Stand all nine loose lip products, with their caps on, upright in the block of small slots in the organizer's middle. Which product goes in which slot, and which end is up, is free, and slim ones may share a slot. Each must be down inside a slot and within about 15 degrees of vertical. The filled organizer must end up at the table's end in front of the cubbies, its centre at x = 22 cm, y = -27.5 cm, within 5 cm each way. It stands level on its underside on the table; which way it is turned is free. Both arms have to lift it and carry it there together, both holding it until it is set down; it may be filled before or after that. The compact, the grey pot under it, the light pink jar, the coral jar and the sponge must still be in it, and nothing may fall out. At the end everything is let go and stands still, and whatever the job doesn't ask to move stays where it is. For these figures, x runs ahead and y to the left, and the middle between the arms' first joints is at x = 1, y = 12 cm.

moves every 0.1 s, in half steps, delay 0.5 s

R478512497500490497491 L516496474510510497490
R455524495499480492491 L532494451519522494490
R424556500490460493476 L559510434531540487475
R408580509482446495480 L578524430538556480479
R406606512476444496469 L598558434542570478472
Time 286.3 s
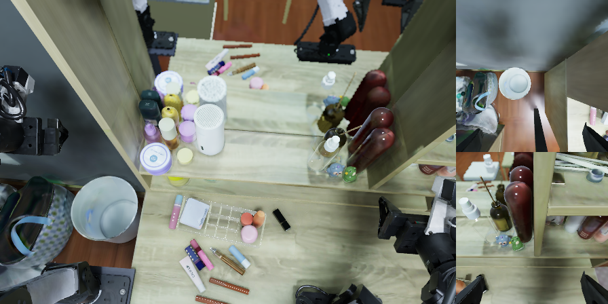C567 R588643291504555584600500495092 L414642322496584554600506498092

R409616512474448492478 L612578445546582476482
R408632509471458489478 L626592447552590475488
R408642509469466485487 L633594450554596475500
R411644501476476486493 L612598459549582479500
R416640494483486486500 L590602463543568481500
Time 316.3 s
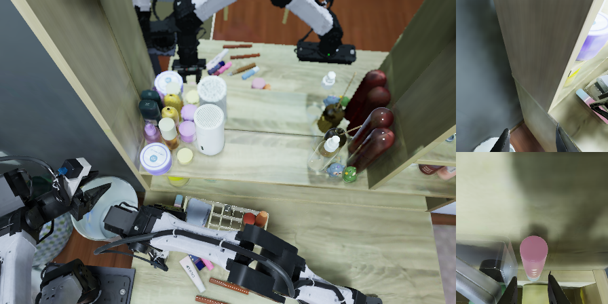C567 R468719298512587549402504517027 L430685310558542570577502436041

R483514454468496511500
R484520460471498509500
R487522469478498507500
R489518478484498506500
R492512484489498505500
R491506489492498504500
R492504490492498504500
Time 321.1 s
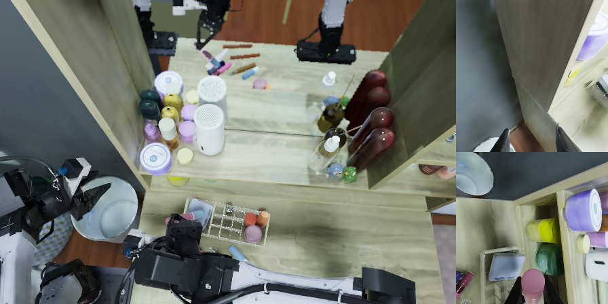C567 R473679290468561572528433569019 L430685310558542570577502436041

R582494540501560589490
R582528543501554572490
R578556545499548558490
R563562539500538534490
R549560532500528517490
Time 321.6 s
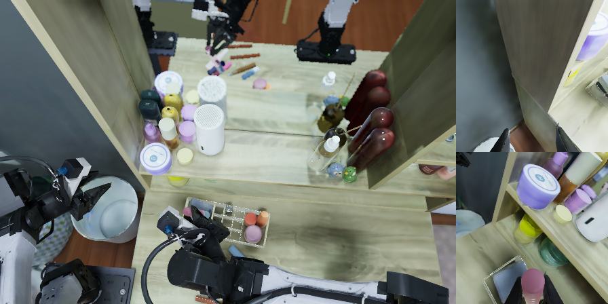C567 R484677295464544582577465553019 L430685310558542570577502436041

R531530522501520508490
R523506516503516507490
R514492512505514506490
R515492510505514506490
R515492510504514505490
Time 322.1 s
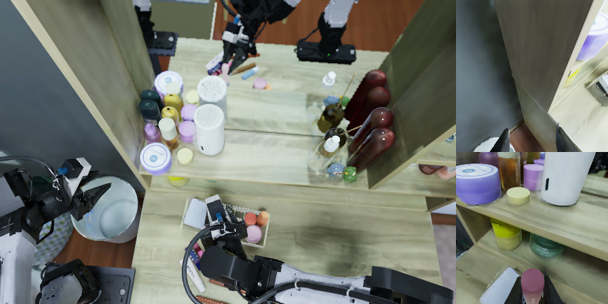C567 R496689301470535589594495534019 L430685310558542570577502436041

R515492510504514505490
R511492508505510503490
R508494506503508502490
R504496505
R502498504
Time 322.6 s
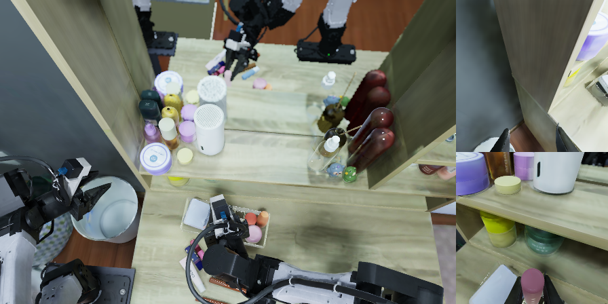C567 R498690302472535589595496532019 L430685310558542570577502436041

hold
R497496500
R496498499
R496498499
R496498499
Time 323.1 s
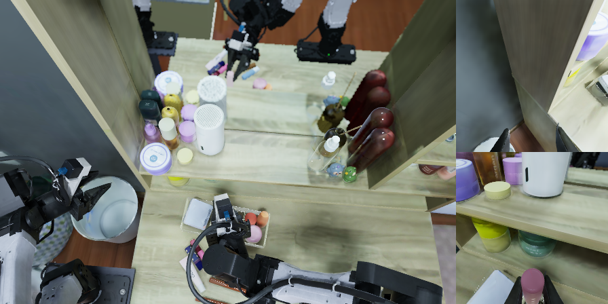C567 R500690303476533591596497527019 L430685310558542570577502436041

R496498499
R496498499
R496498499
R496498499
R497500500
R496504502500500503490
R496508502
R497510500499502502490
R502520501497504500490
R502526501497504500490
R500532503497506500490
R500530503498506503490
R500528503498506503490
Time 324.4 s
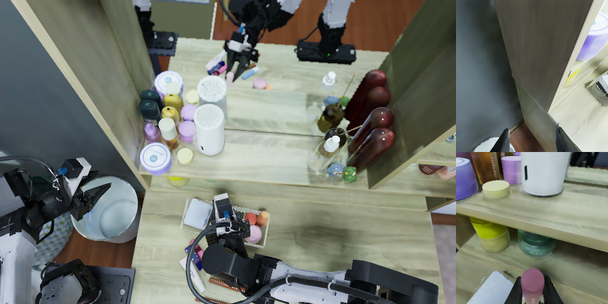C567 R499691303476533591596497526018 L430685310558542570577502436041

R499526504499506504490
R499520504500506503490
R500514503
R500504503
R502504501
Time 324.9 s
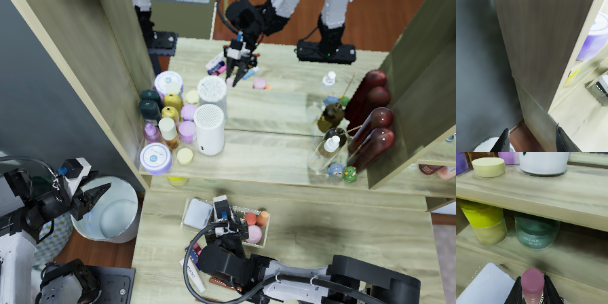C567 R499698303478536591597496524018 L430685310558542570577502436041

hold
hold
hold
hold
hold
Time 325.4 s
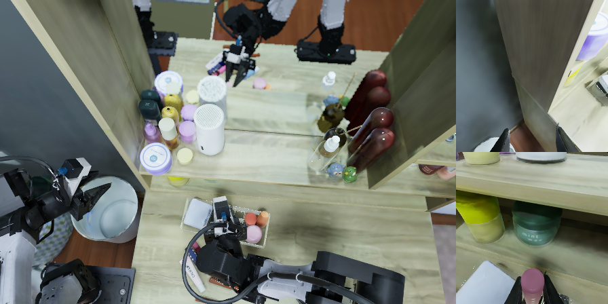C567 R499701304480535591597497522018 L430685310558542570577502436041

hold
hold
hold
hold
hold
hold
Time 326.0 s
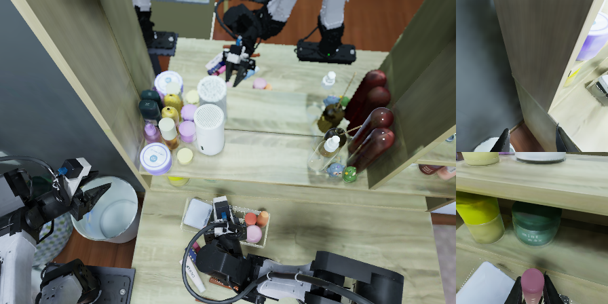C567 R499701304481535592598498522018 L430685310558542570577502436041

R501502498500500500515
R501502498500500500515
R498482499501500506511
R497460500504500512500
R497438500508498513500
R497418500510494510500
R493406500509492504500
R491402499505490496500
R460388501499482492500
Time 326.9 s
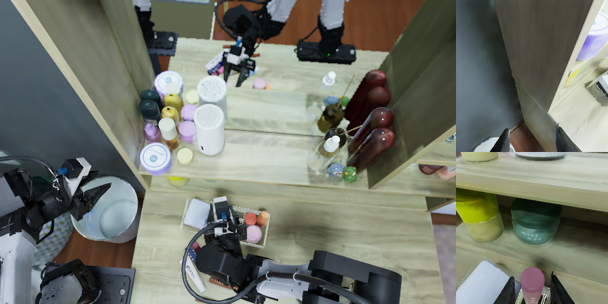C567 R499701304481535592598498521032 L430685310558542570577502436041

R429368504493474493500
R421418494477466477500
R429480482464460460500
R448520466455454453500
R456532454448452456500
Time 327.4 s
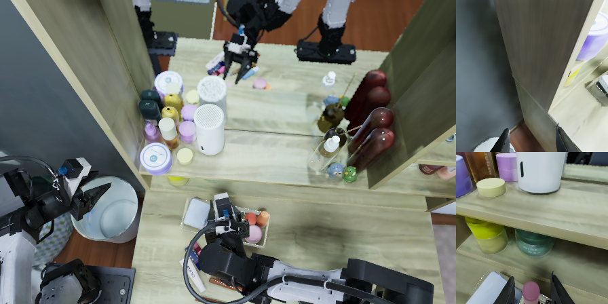C567 R498688304478535591597495525032 L430685310558542570577502436041

R471536440443454460500
R477536432439456465500
R489542421434460466496
R498546416430462468500
R506544411429468472500
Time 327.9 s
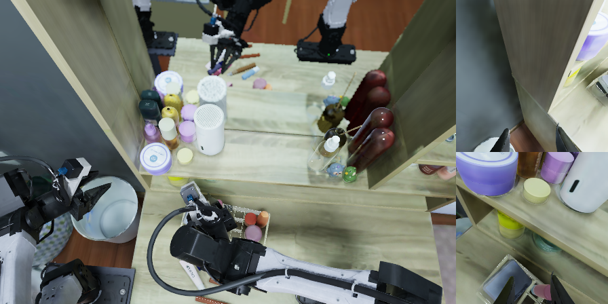C567 R489686301478565573583474549032 L430685310558542570577502436041

R512542410427474475500
R511534422435482481500
R507528434443486487500
R515540454459494493500
R524558470470498494500
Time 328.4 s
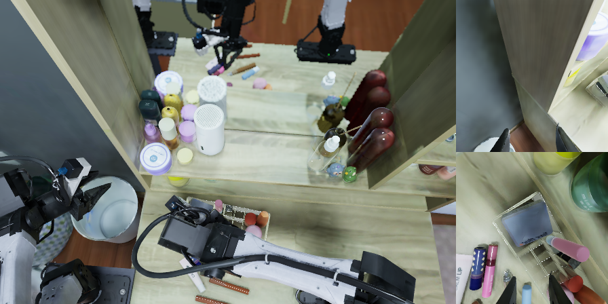C567 R491699287493594532562478575029 L430685310558542570577502436041

R525544478481498496500
R520530482486496495500
R506508487491496499500
R503502492494496501500
R502502494
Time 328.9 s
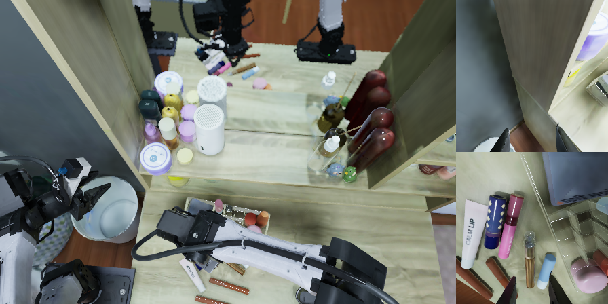C567 R496709277506600501557496582029 L430685310558542570577502436041

R502502494
R503502495
R503502495
R504500498
hold
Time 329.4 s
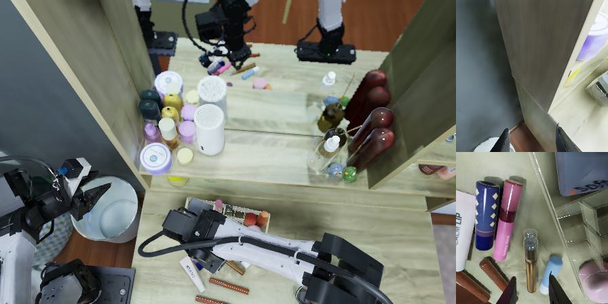C567 R498713275508600497557498582029 L430685310558542570577502436041

hold
hold
hold
R500510500498500499500
R500522500498502496500
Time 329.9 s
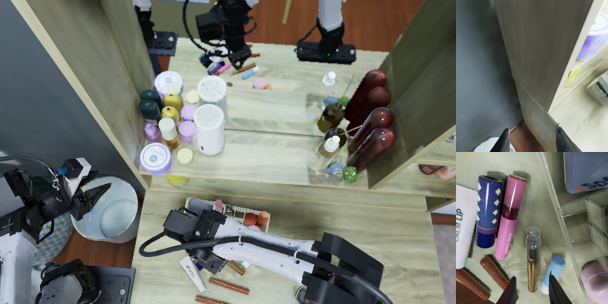C567 R498713274508600495556500583029 L430685310558542570577502436041

R501536498496502492500
R504550498494500488500
R504550498494500488500
R506542499494500491500
R504526498496500495500
R504514498
R504510498
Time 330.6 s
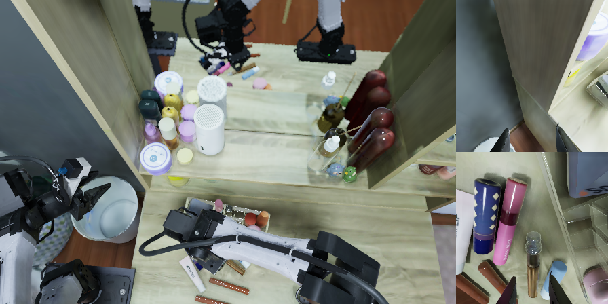C567 R498717275510599494556500583029 L430685310558542570577502436041

R503508500
R503508500
R503508500
R501506498
R501504498
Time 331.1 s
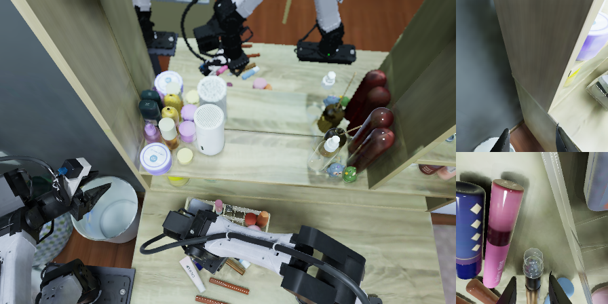C567 R498722275513599492556500583029 L430685310558542570577502436041

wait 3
R500500500500500500480
R500500500500500500480
R500500500500500500491
R500500500500500500494
R493482503504500505494
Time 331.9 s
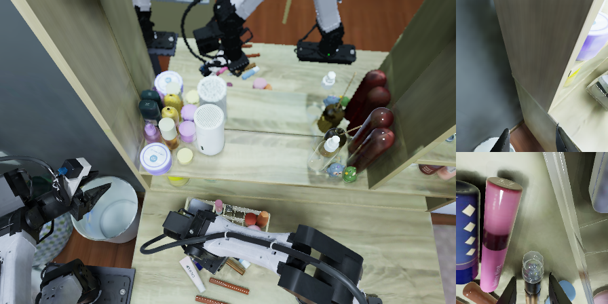C567 R499722274514599491556500583029 L430685310558542570577502436041

R487466505505500511494
R489448505510500514490
R489430505517500517490
R474418509536496525490
R466420510553494530490
R457418509568494538490
R458408514578500545490
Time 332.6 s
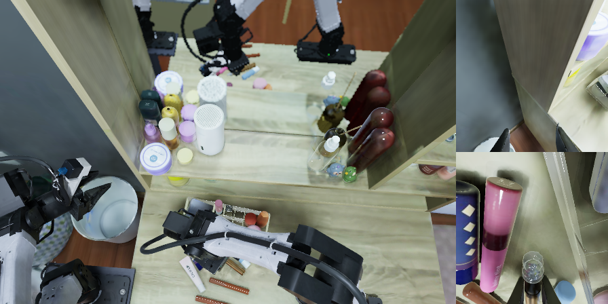C567 R498722275513599491556500583015 L430685310558542570577502436041

R469394530581512552490
R478386545580520556490
R496384558575530560490
R511384561570534564490
R542390579566546563490
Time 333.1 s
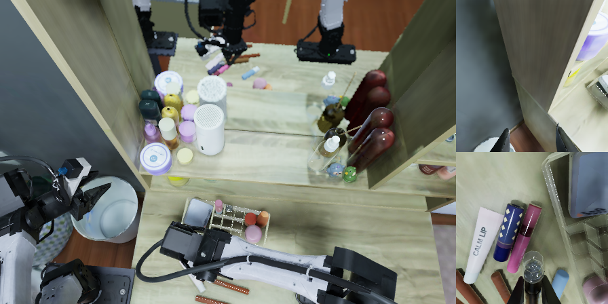C567 R489708274488597520551488585015 L430685310558542570577502436041

R568396594561554563490
R591416589556558556490
R605432577550556550490
R613476562540552533490
R614512553532550520490
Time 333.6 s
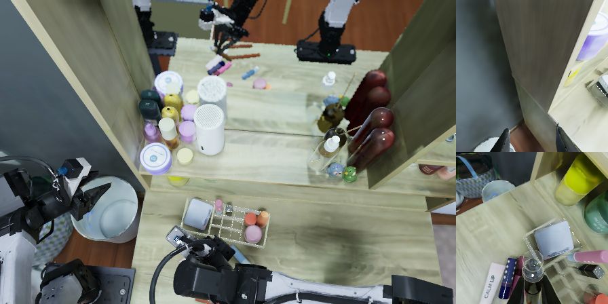C567 R484687282454564562569481570015 L430685310558542570577502436041

R603534541522544511490
R591548530517536504490
R565546522510526500490
R547546516505520493490
R529526511503514495490
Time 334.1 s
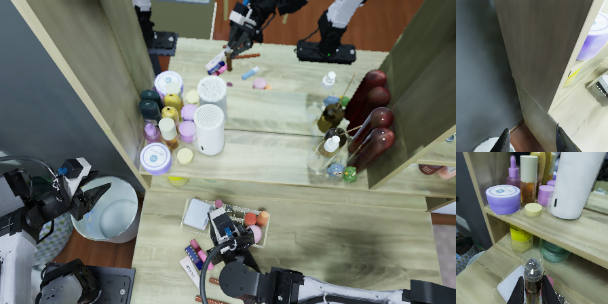C567 R500677295460522589591498542015 L430685310558542570577502436041

R520508507501510498490
R514496505502508501490
R514492505502508501490
R512492504503508502490
R512492504503508502490
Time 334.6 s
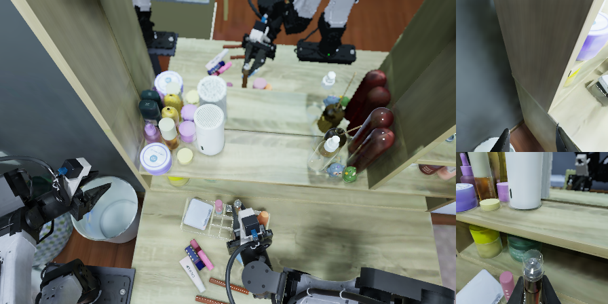C567 R511687299472515595596497529015 L430685310558542570577502436041

R510492502502506501490
R508496503
R504496501
R503494500
R500494500
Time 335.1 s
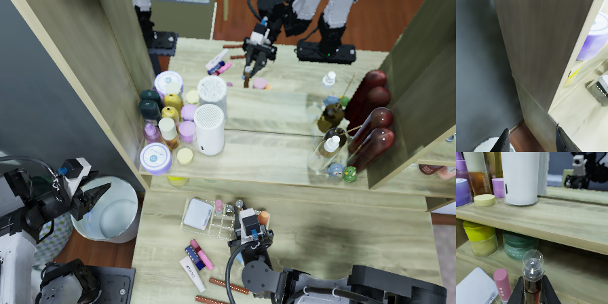C567 R512687299474515595596497527015 L430685310558542570577502436041

hold
hold
hold
R500506500499500502490
R500510500500502503490
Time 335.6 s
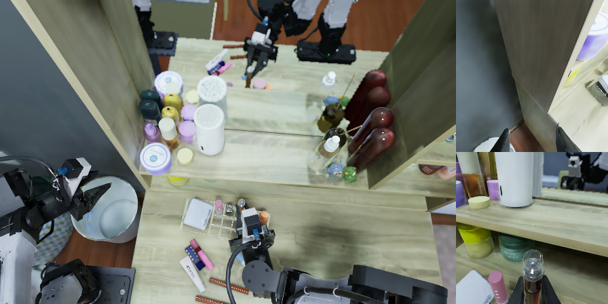C567 R513687299476514596597497525015 L430685310558542570577502436041

R499520502499504502490
R500534503
R499534502
R500530500496502499490
R503534500494502498490
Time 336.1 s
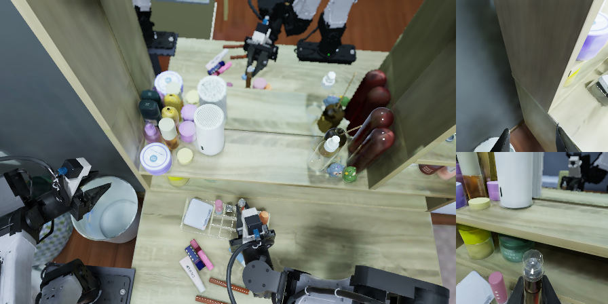C567 R513686299476514596597498525015 L430685310558542570577502436041

R503538500494504498490
R502544501494504498490
R499544502
R499542502
R499544502
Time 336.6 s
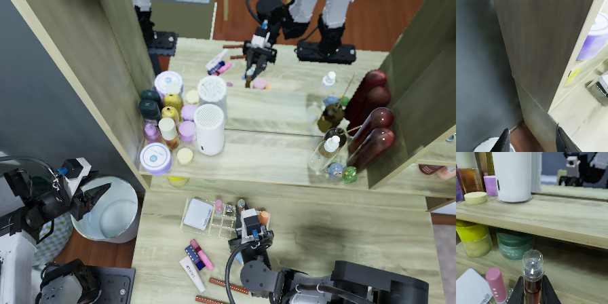C567 R513690300477515596597498523015 L430685310558542570577502436041

R500538500
R503530500
R502518501
R502512501
R502510501
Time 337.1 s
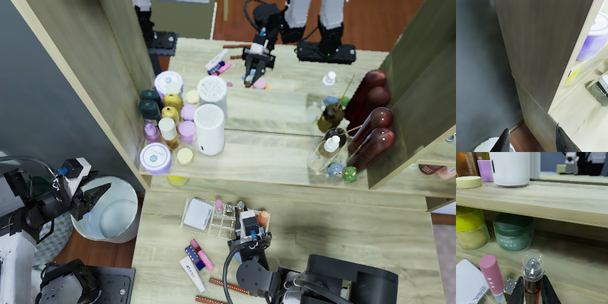C567 R513698300478516596597498522015 L430685310558542570577502436041

R500510500
R500510500
R500508500
hold
hold
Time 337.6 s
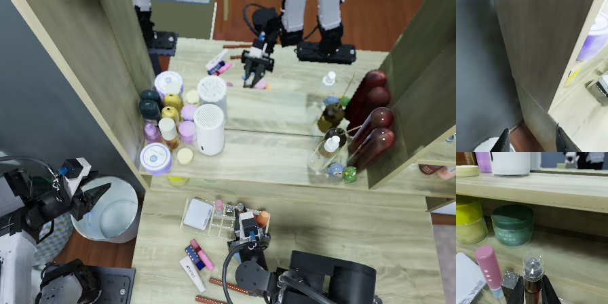C567 R513700300479517596597497522015 L430685310558542570577502436041

hold
hold
hold
R498498499502500501515
R498498499502500501515
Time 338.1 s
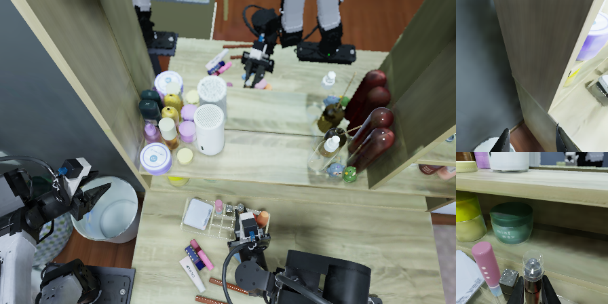C567 R513701300479518596598497522015 L430685310558542570577502436041

R500500500501500498512
hold
R497486500502500504500 L501490498504500501500
R494470501505500511500 L502482494509500504500
R492446501508498510500 L512490476504504505500
R492422501513498509500 L520502461498508503500
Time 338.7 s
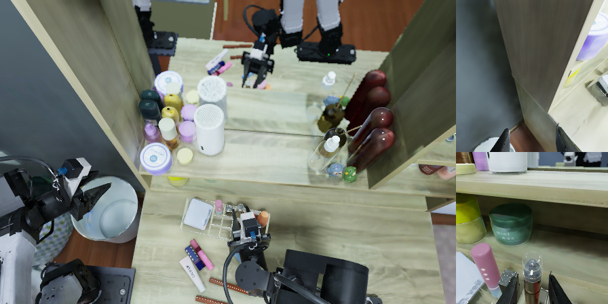C567 R513701300480517596598498521029 L430685310558542570577502436041

R491402499515496506500 L548518446485520507500
R495396494517496500500 L573530439479534512500
R494394484513494495500 L596542426467550523500
R491396471507492490500 L605550417456558531500
R504388488503490485500 L596526430464552541493
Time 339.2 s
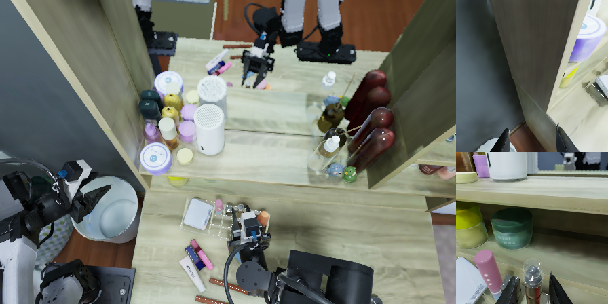C567 R513695300479513597598502521030 L432684306558542569576502435041

R521374512502492487500 L581494454479544547493
R547390531496486478505 L575474470493540551495
R561414538491478467505 L577472474500540556500
R580456529480466462505 L582478477507542559500
R587484519471458455500 L590480483517544559500
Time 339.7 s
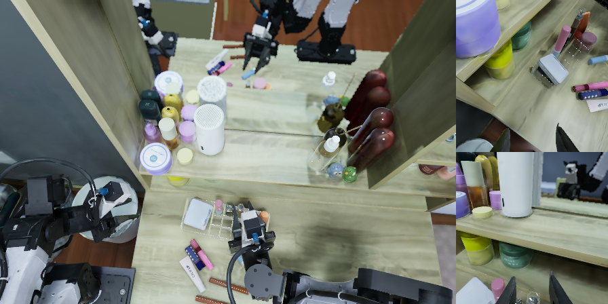C567 R513679298477511597597491524030 L453690289573562530543493410037

R580504490461448465500 L600486483527548556500
R566508466457440477500 L609492481532550552500
R537498440463434501500 L616504474538552546500
R514488424468430517500 L622514469542556542500
R482468429486432534500 L620530458544558538500
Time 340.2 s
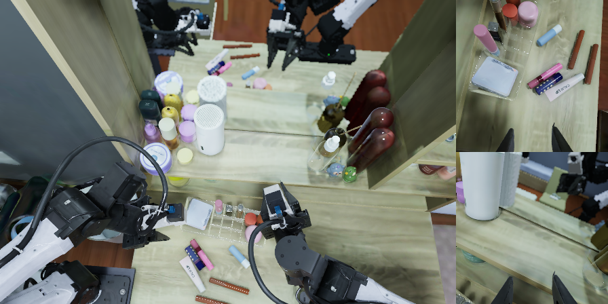C567 R536670306484533593589465528037 L473685278553585499503497400033

R464452440501438544500 L621542453545560537500
R454476468504448549500 L606554457545560534500
R458510490500458552500 L596560465542556527500
R465540505500468542500 L573558493535546520500
R473560508499478529500 L562552512530536514500
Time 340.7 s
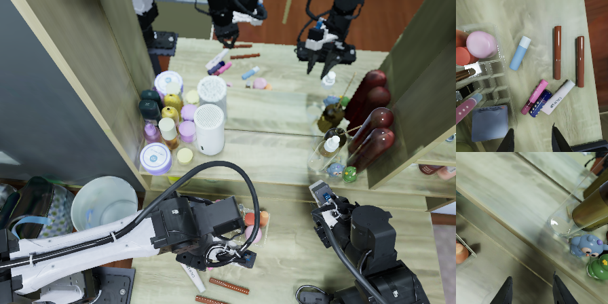C567 R557678299473564572581475553037 L499688266522598499461508408033

R475534497503482520500 L520556548521518515500
R480514491501486513500 L487566571515504518500
R482500490502490511500 L479550561510500514500
R484498491503490507500 L478536545508500513500
R486498492503492507500 L487524522506502509500
